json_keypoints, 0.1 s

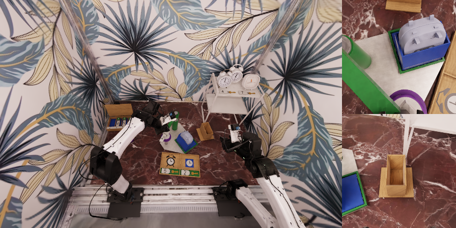R 245 -266 240, 81 14 -57, 18 -98 0, 51. L 329 70 207, 19 -59 -78, -95 -31 0, 26. Camera -94 68 887, 62 -3 -79, -1 -100 3
{"right": {"points": [148.0, -283.0, 308.1, 238.8, -230.8, 239.5, 251.4, -301.0, 239.8]}, "left": {"points": [306.4, 141.1, 301.6, 307.0, 63.2, 207.5, 350.9, 77.3, 207.4]}}

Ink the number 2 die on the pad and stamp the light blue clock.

{"right": {"points": [148.0, -283.0, 308.2, 238.9, -231.4, 239.6, 251.3, -300.4, 239.9]}, "left": {"points": [291.3, 124.2, 305.2, 307.7, 50.3, 210.8, 336.2, 63.7, 210.5]}}
